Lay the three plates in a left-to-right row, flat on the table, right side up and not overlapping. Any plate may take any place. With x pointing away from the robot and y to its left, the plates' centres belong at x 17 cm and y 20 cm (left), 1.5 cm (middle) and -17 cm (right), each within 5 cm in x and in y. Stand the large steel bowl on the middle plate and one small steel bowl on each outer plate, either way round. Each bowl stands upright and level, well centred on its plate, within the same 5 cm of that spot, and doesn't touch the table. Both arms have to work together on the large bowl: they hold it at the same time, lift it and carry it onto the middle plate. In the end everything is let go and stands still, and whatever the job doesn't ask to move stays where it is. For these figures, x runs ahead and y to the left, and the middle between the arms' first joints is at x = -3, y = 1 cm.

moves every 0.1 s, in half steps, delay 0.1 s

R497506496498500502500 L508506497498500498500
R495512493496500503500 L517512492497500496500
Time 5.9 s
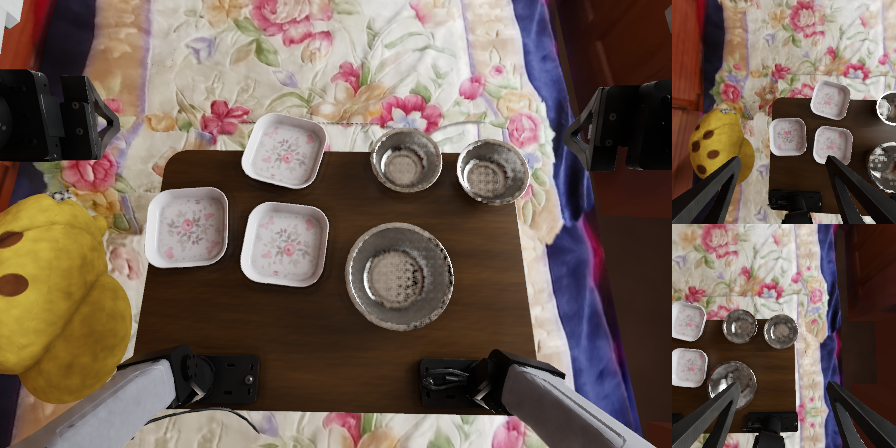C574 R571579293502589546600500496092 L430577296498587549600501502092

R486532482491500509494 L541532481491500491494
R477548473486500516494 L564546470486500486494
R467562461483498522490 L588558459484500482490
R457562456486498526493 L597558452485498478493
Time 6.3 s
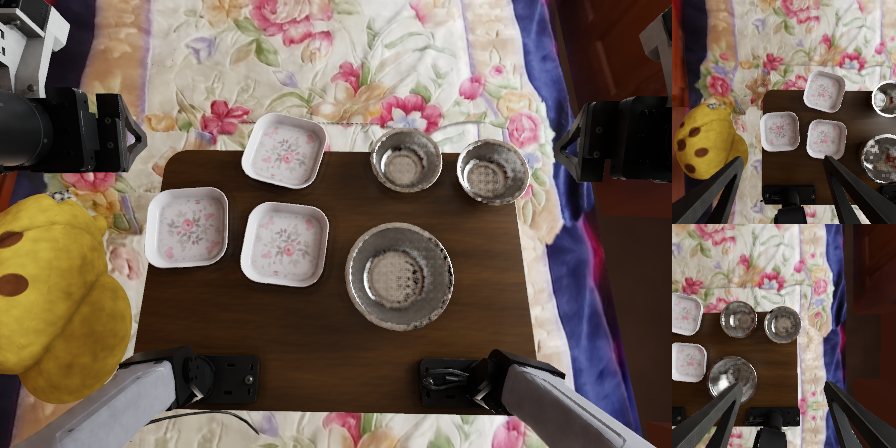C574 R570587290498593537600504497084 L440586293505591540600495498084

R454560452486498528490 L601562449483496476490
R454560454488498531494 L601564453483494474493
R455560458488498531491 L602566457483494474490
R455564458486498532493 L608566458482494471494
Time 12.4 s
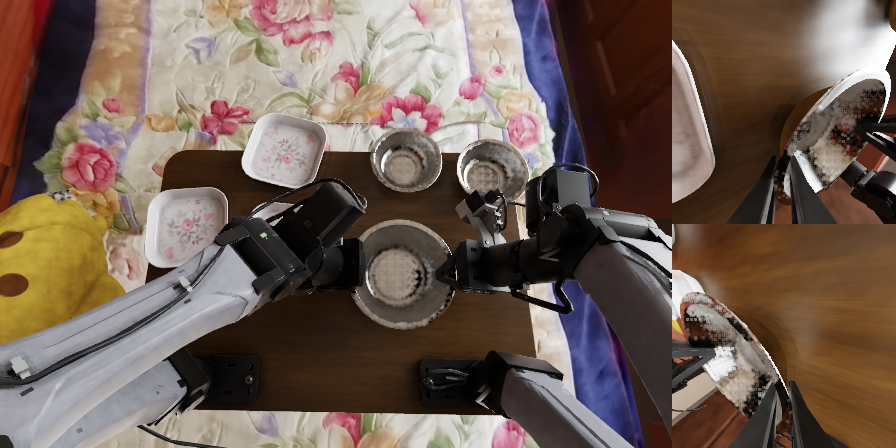C574 R543637267450587503587550497013 L510637267550587500587450498013

R581476525 L575474528
R580496518492494497490 L570500523493500507490
R559504512495492495490 L547508512493500507490
R545502508497492496490 L533506510497500506490
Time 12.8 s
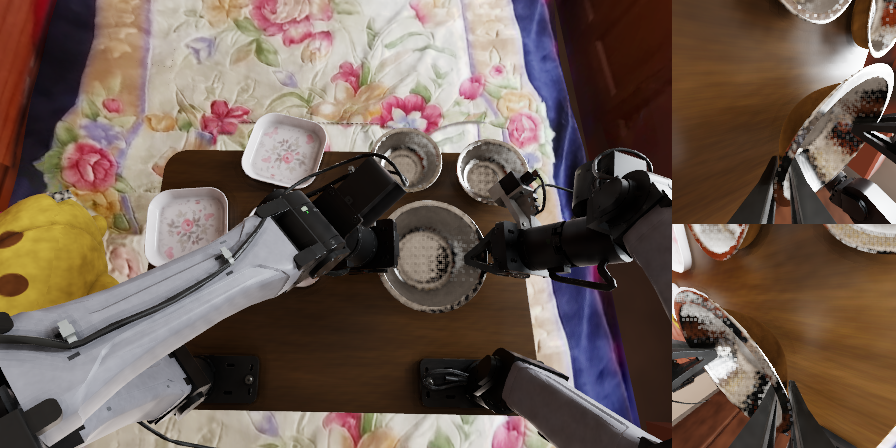C574 R554636271449586503586551496013 L521636272550587499587450498013

R528498504497494494490 L516500504
R520496501497496494490 L509498505
R518494500497498494490 L506498503
R518494500497498494490 L504498502
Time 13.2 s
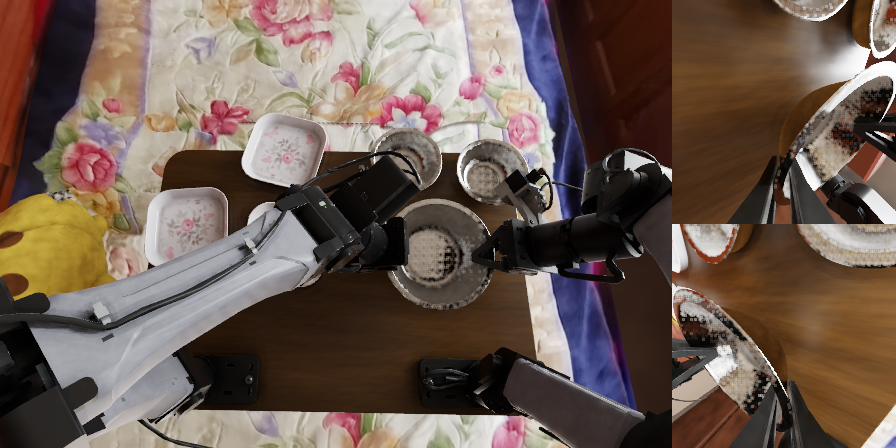C574 R555636272449586503586551498013 L522636272549587498587451498013

R518494500497498494490 L504498502
R516494500497498494490 L504498502
R514496500497498496490 L504498502
R508500497497498496490
R505502495 L496504498
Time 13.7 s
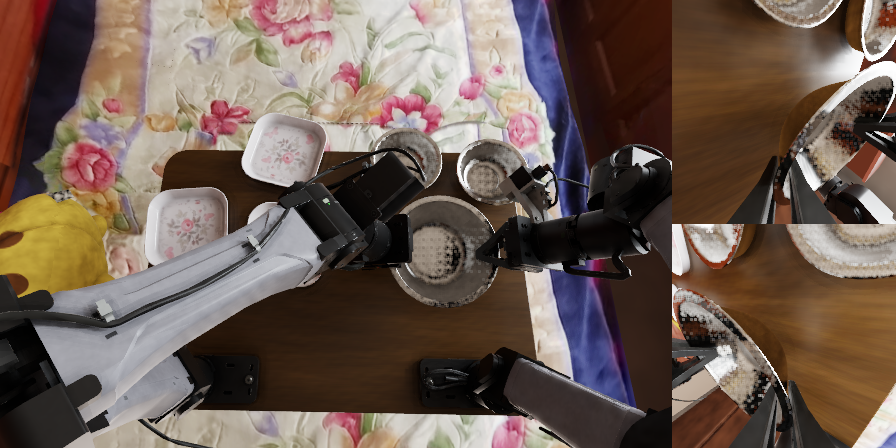C574 R557635273450586503586550498013 L524635273550587499587450498013

R503502494 L494504497
R503502494 L494504497
R503502494 L494504499
R504502497 L494504499
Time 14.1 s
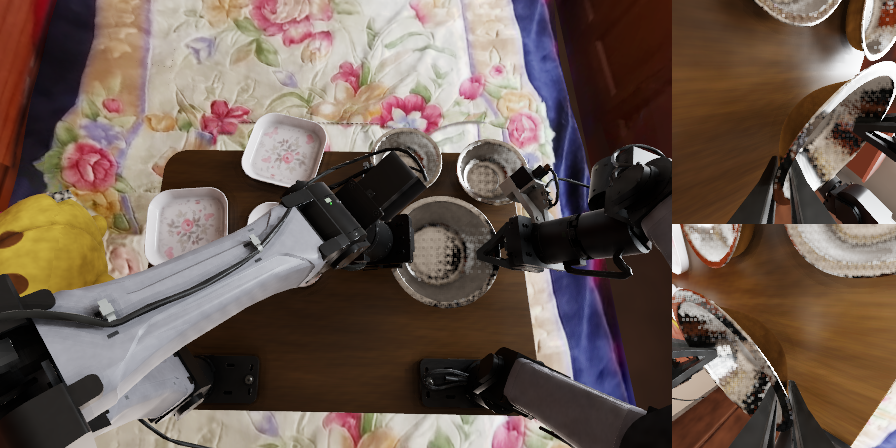C574 R557635272450586502586550498013 L524635273549587498587451498013

R504502497 L494504501
R504502497 L494504501
R502502498 L494504501
R502502498 L494504501
R502502498 L494504501
R504502499 L494504501
R504502499 L494504501
R504502499 L494504501
L494504501
L494502501
L494502501
R501514494492500499490 L495516495494500501490
R501528490486500500490 L495528489488500502490
R501540490486500500490 L495540489488500502490
R501546492490500499490 L495546491490500503490
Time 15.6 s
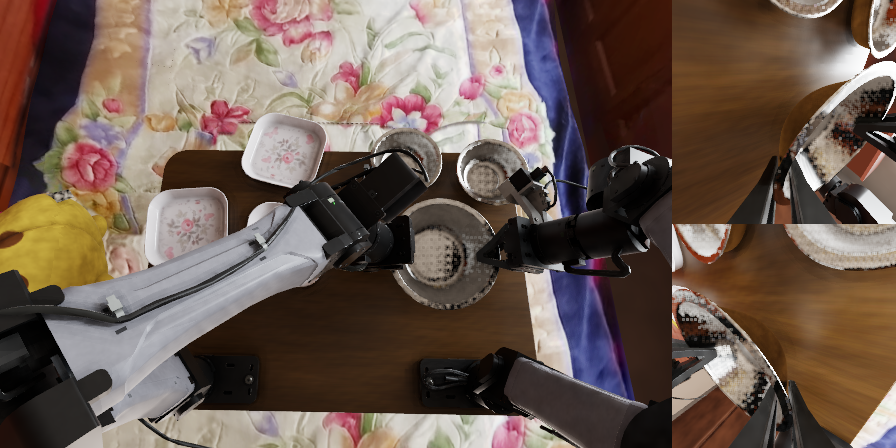C574 R557638271450586498586550496013 L524637271549587495587451501013

R499540496 L493542495
R499536496 L491538495
R498528498 L492530497
R498524498 L492524497
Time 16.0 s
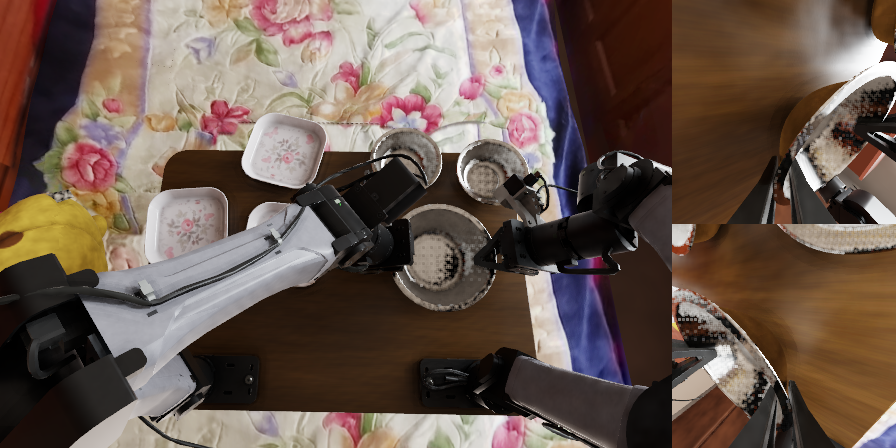C574 R558641271450587497587550495013 L524641271548587494588452502013

R498520498498502500522 L490520497498502500521
R497518496498502500522 L490520497498502500521
R494516497500502502518 L491516495498500500518
R479508507504506513500 L513498496497500490500
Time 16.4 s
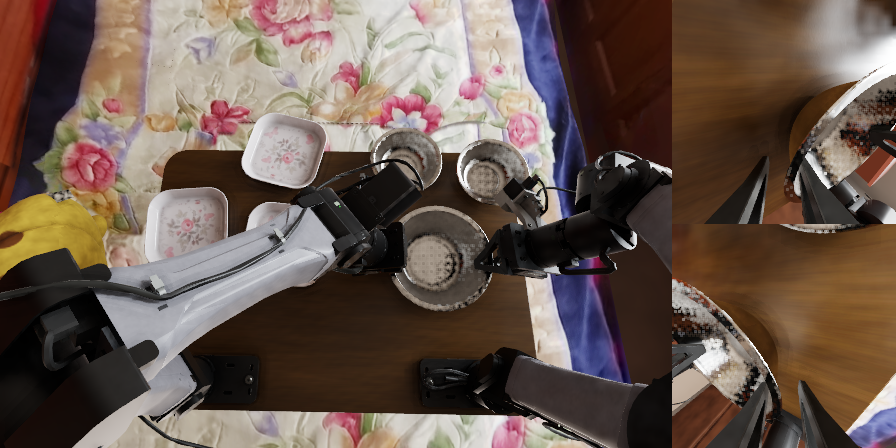C574 R560643270456590493590544496034 L522644272544590495590456501034

R477506509506506515500 L513496496495500489500
R478504511506506513500 L513494496495500489500
R482500512506506513500 L511492495495500491500
R490486513505504511500 L504484497497500494500
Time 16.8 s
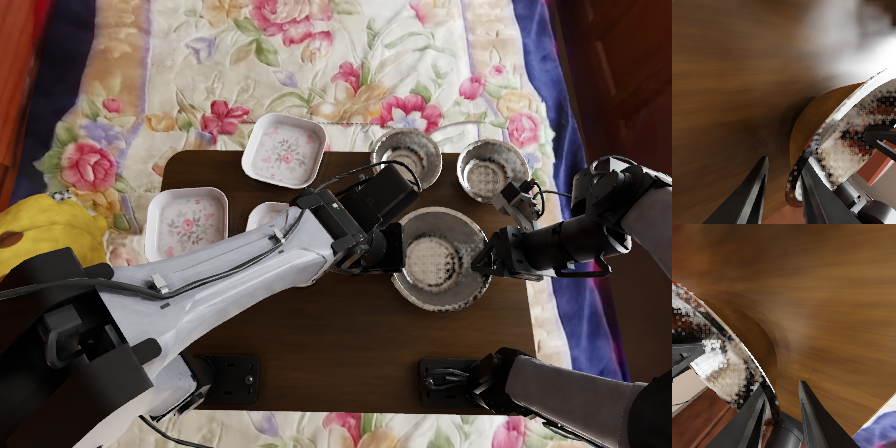C574 R559644269455589493589545495034 L522645271545589494589455501034

R498472512505504509500 L500476498497500496500
R517440512503502508500 L486450500
R533408512503502506500 L475422503
R509378505504490499500 L445410507
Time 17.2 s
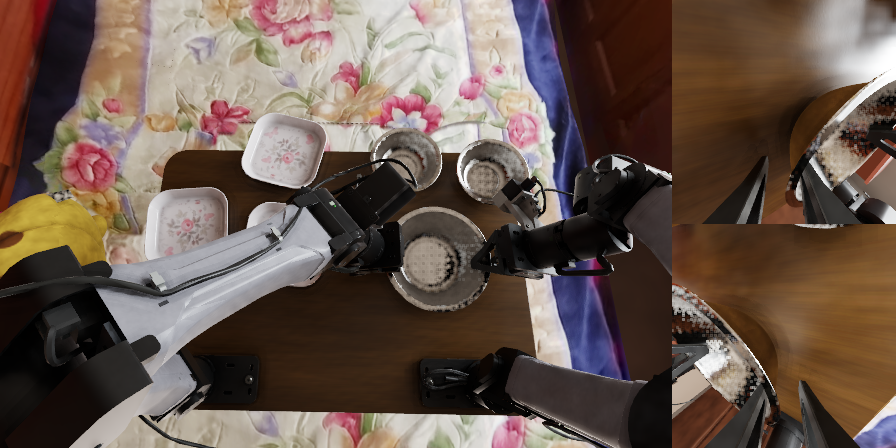C574 R561640272453588496588547495035 L520644272545589493589455503034

R476366487501476490500 L424404510503502494500
R430380467502460482500 L406424512505502495500
R403392455505456474500 L398446507505506495500
R396418450504456470500 L391470500502508496500
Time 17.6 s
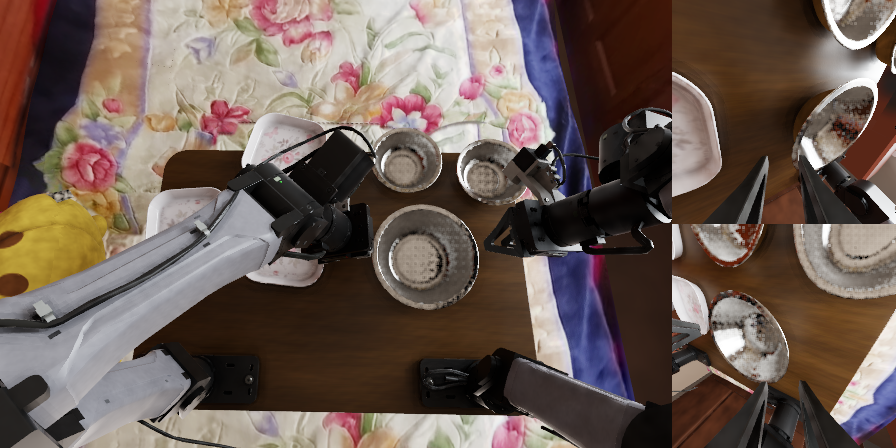C574 R554625274462592495591538515035 L504634277545589497589455506034

R399436455502460468500 L390482496501510496500
R406450464502462466500 L393482498503512494500
R411460470504464466500 L397480499505514493500
R415466475511466465500 L399478501507514493500
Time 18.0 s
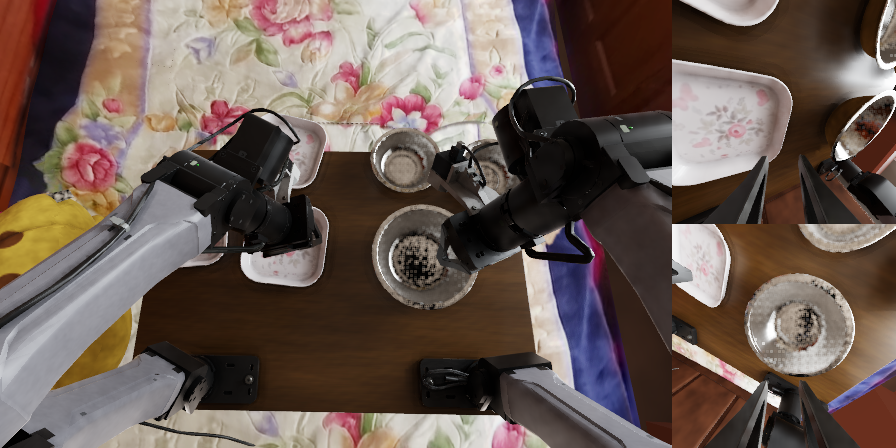C574 R535619268479597489586524545035 L483635279542591497590458510034

R418472481513466465500 L401480499507514493500
R419482485517468466500 L401482499507516493500
R418486491522466467500 L401482499507516493500
R418490495528466471500 L401484501507516493500
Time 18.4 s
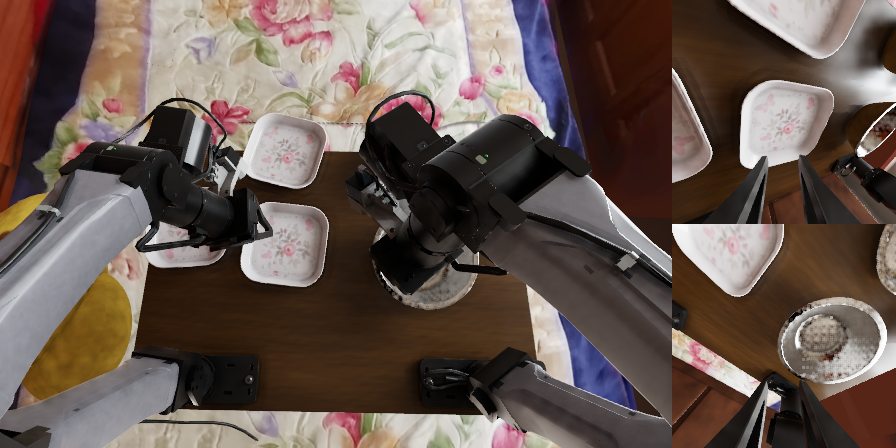C574 R518618264497600491573508568035 L463636281542591499590459511034

R413492503533464476500 L402486505507516495500
R410498509537462481500 L403486514507516495495
R403502514540460485500 L400482521511516495495
R399510517542458489495 L396484523510516497500
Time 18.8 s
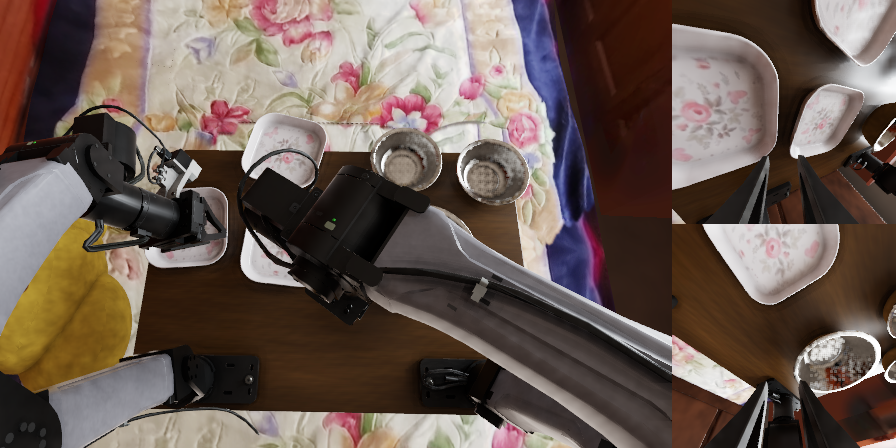C574 R503621260511599504553491584035 L445637282543590499590457512030

R395516519543456492495 L392488520510514501500
R391532518545454496500 L392490520508514503500
R387544520544452500500 L391492518506514503500
R394554521542454503500 L399494517506514503500
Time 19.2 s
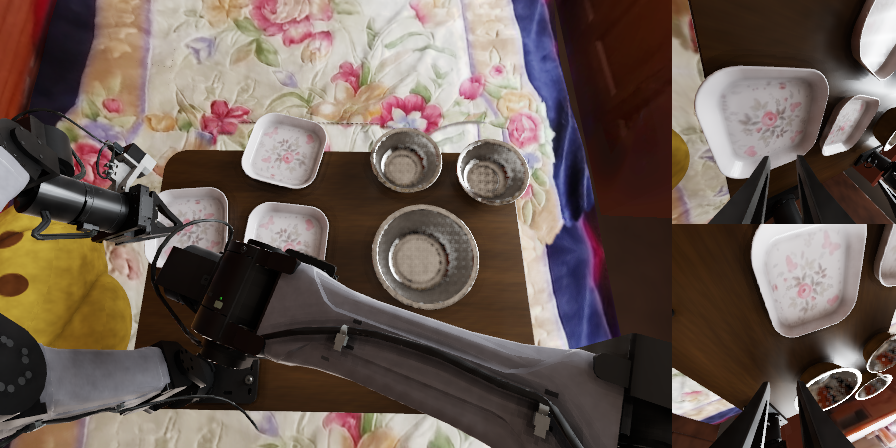C574 R487630258514596523529474592030 L426639286543590502590457511030

R404562524538460505500 L407496514504512502500
R434550524530472504500 L436496508504512501500
R457538523524482503500 L459494507502510500500
R475514521518490504500 L484488502500510500500
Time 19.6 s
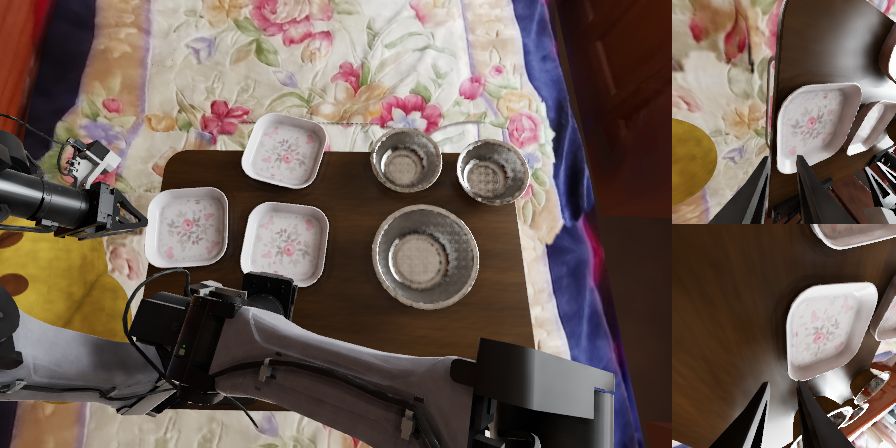C574 R477640258509593535514464592030 L413642287542591503590458508030

R484498518514494504500 L496484503500508500500
R488492515510496503500 L499482504
R494492511508496501500 L499482504
R497492510508496499500 L499480504
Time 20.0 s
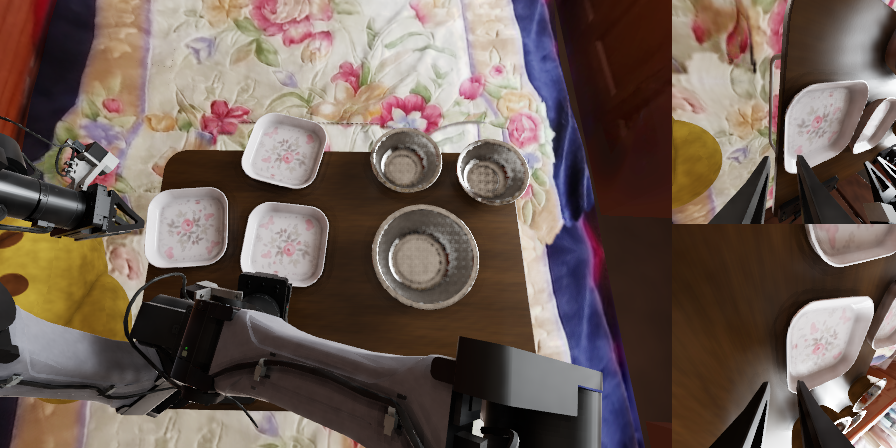C574 R475641259506592538514462591030 L413642287542591502591458506030

R499492510508496499500 L499480504
R499494508506498499500 L501484504
R499496506 L502492500
R500496502 L504496499
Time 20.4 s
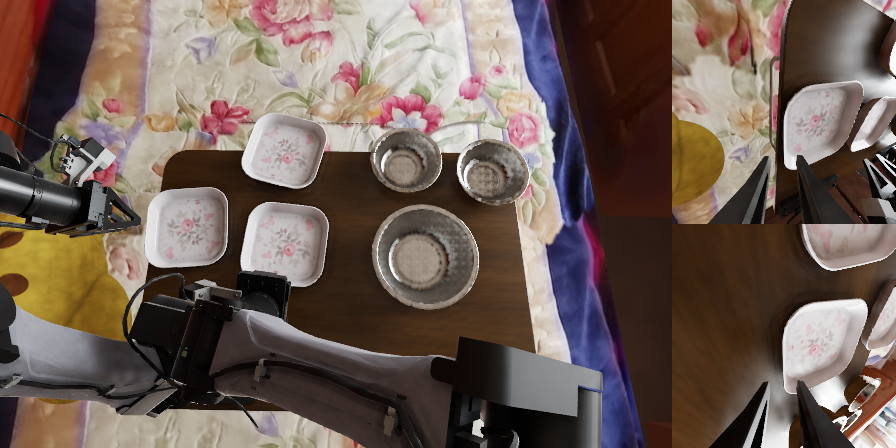C574 R475641260506591540513459590030 L412640288542591502591458506030

hold
hold
hold
hold
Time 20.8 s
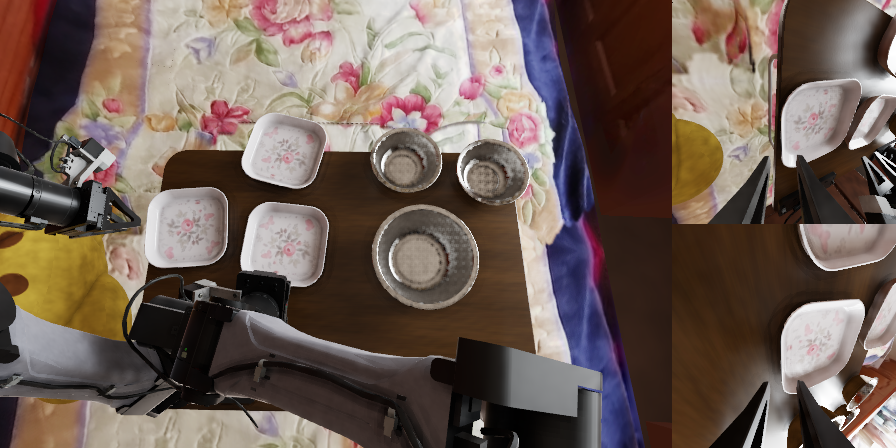C574 R475641261506591541512459590030 L413639287542591501591458506030

hold
R499512506 L506516501
R500528512 L514532498
R502544518 L520548499
R505558525 L528564500
R503552525 L519556507
R503540525 L513546512506498503500
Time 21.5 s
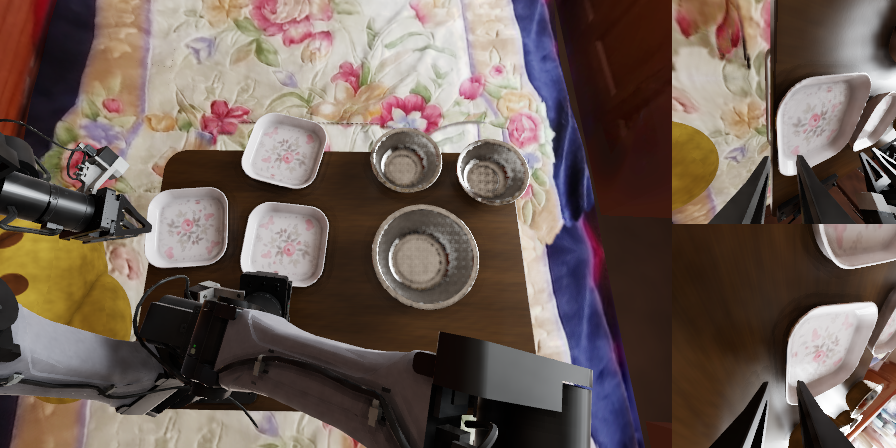C574 R476647262507591541511459590030 L417645285543590498590457505030

R498522516500500502494 L504530513506496503494
R498514512500500502494 L503522510506496503494
R501512508 L503516508504496501500
R505512507 L505516505
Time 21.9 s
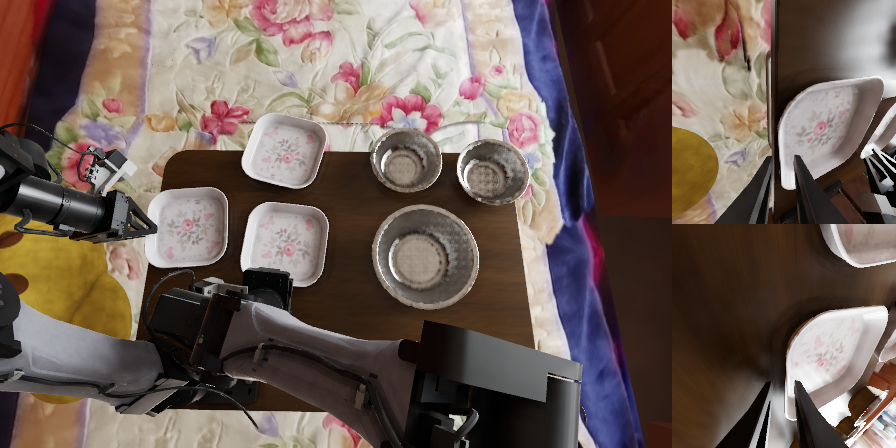C574 R475648263505591541510458590025 L416647286542591499591458504024

R507512507 L505516505
R507512507 L505514505
R507510507498502498490 L505512505502496500490
R505506505498502500490 L505506505502498500490
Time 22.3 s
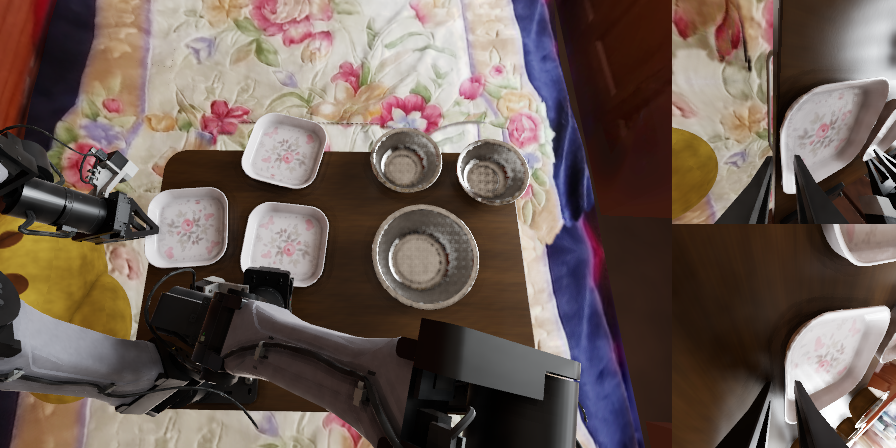C574 R475649264506591541511458590020 L417649286542591500591458505020

R502502500500500500495 L503502504502498498494
L501500504
hold
hold
